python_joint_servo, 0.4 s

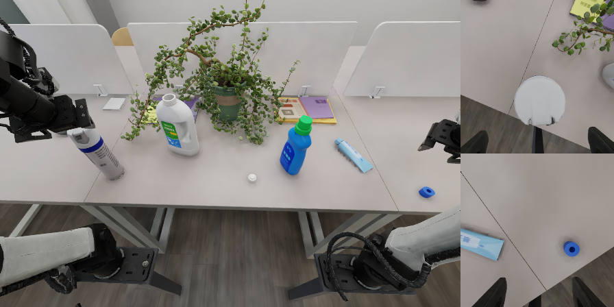R joints -43 88 74 -56 -3 -5, 262 -536 150, 29 -19 -94, -59 -81 -2, 63. L joints 22 66 73 -68 -1 -2, 247 412 233, 43 19 -88, 40 -92 0, 93. Camera -86 2 548, 64 3 -77, 3 -100 -1
right.servo_j([-0.743, 1.534, 1.284, -0.969, -0.059, -0.092])
right.gripper.move(0.063)
left.servo_j([0.383, 1.160, 1.280, -1.194, -0.020, -0.029])
left.gripper.move(0.093)

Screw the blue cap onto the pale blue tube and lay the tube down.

right.servo_j([-0.902, 1.632, 1.175, -0.856, -0.012, -0.029])
right.gripper.move(0.062)
left.servo_j([0.383, 1.140, 1.290, -1.163, -0.016, -0.023])
left.gripper.move(0.094)
